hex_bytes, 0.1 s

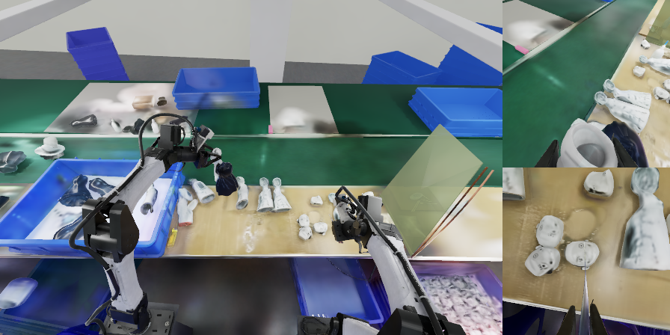R 317 716 339, -8 87 48, 99 1 16, 10. L -131 588 581, 81 42 42, 50 -9 -86, 42. Camera 846, 1 75 66, 100 -1 0

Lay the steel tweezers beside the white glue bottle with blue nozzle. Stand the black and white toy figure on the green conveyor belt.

81A8AD80E7CE7FF85EFFF83A7758468667FB7D0FFF
